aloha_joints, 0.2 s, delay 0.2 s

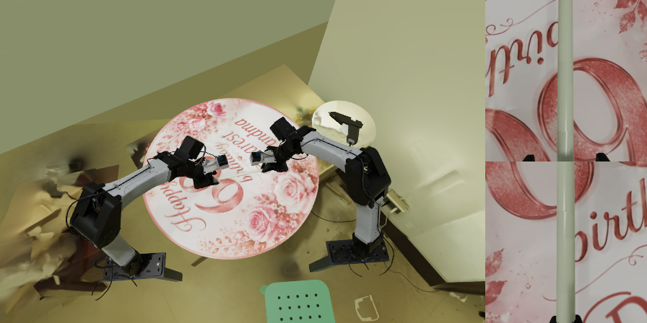R joints 33 117 87 -46 -31 -62, 316 -88 328, -11 55 -83, 99 17 -2, 9. L joints -37 101 68 -32 23 37, 284 102 347, 8 -54 -83, -98 -18 2, 40. Camera -111 19 1245, 45 -3 -89, -7 -100 -1
[-0.644, 1.755, 1.191, -0.566, 0.403, 0.643, 0.42, 0.577, 2.040, 1.518, -0.806, -0.542, -1.091, 0.10]

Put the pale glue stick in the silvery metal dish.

[-0.418, 1.559, 1.268, -0.842, 0.393, 0.650, 0.43, 0.279, 1.900, 1.449, -0.978, -0.584, -1.302, 0.00]
